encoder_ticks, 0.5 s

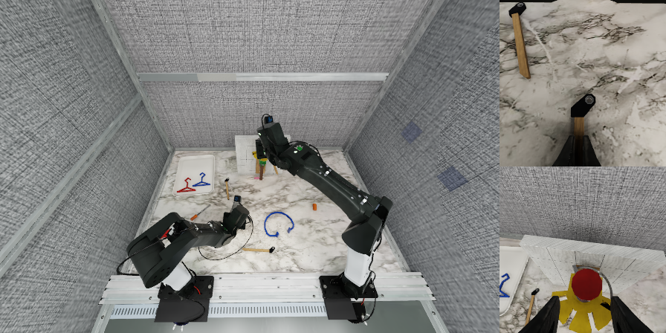R joints 42 113 119 -41 29 18, 453 1 328, 86 12 -50, 15 -99 2, 50. L joints -43 94 28 15 -24 -25, 293 123 15, 71 -11 -70, -15 -99 0, 9. Camera -57 67 796, 64 0 -77, 0 -100 0
2529,3333,3404,1576,2381,2252,50,1557,3114,2363,2224,1778,1758,9

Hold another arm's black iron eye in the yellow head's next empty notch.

2456,3268,3362,1561,2074,2053,55,1546,3025,2389,2159,1769,1682,0
